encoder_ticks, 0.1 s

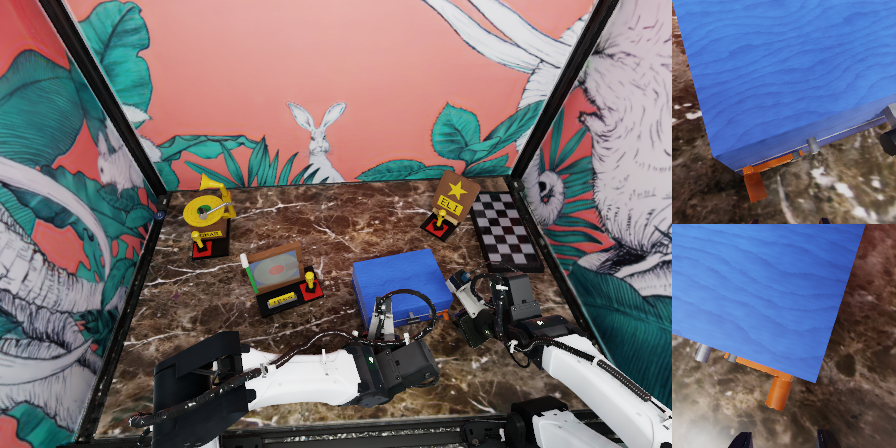R joints 9 55 26 -27 -10 -16, 236 -233 72, 51 26 -82, 47 -88 1, 27. L joints -76 102 61 -22 -41 -57, 197 -52 87, 70 -19 -68, -20 -98 7, 27. Camera -86 54 827, 63 -3 -78, -6 -100 -1
2156,2677,2343,1745,1932,1866,27,1179,3204,2746,1795,1586,1400,27

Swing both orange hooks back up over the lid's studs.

2159,2672,2338,1746,1922,1866,26,1187,3218,2732,1786,1583,1405,26
